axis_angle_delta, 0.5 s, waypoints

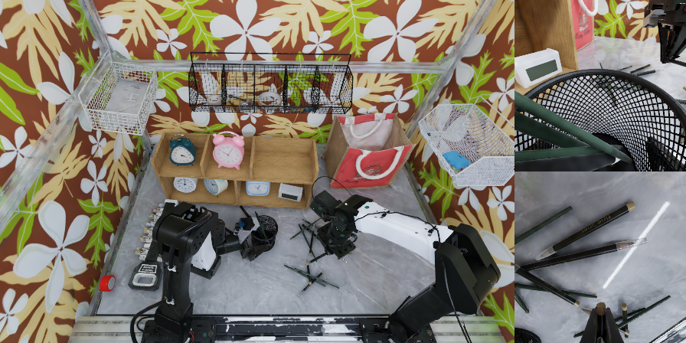R 217 -142 64, 0 0 -100, -87 -50 0, 6. L 282 66 46, 34 -92 -19, -94 -35 1, 83. Camera -124 97 872, 64 -1 -77, 0 -100 1

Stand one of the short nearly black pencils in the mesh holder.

right position: 0.8 4.4 6.7; rotation: -0.17 -0.75 0.64 32.9; gripper: 0.0
left position: 0.0 0.0 0.0; gripper: 7.8
